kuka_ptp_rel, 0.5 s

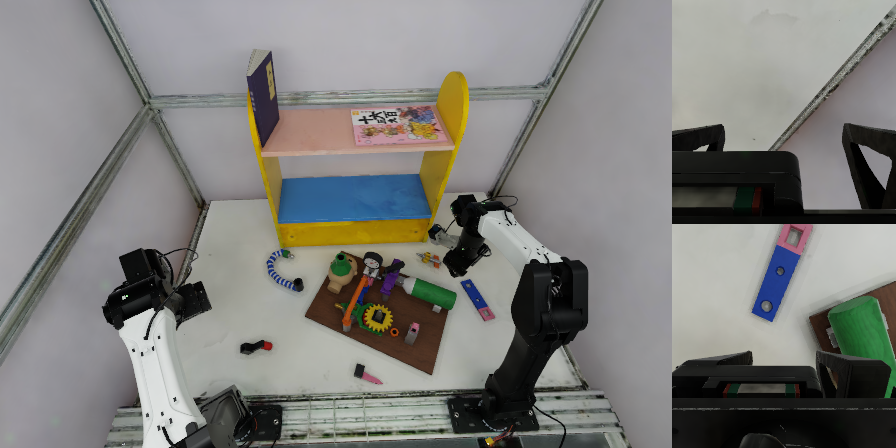R joints 4 107 88 -69 6 -35, 355 -304 109, 5 -11 -99, -61 78 -12, 62. L joints 29 62 68 -73 -1 1, 197 415 220, 36 21 -91, -47 88 2, 87. Camera -118 62 877, 65 -1 -76, -3 -100 -2

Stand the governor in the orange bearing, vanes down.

R: PTP_REL {A1 10.87, A2 20.72, A3 27.05, A4 -5.57, A5 6.79, A6 -10.91}
R: GRIP(62.9)
L: GRIP(86.3)
